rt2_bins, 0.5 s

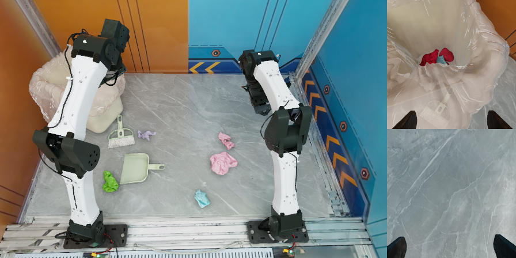R 451 -301 140, 5 -40 -92, -99 -12 -1, 91. L 454 275 303, 50 43 -75, 67 -74 2, 72. Camera -110 1 851, 53 -3 -85, -3 -100 2

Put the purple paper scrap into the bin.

0 128 128 128 128 128 128 2 110 91 93 117 140 141 59
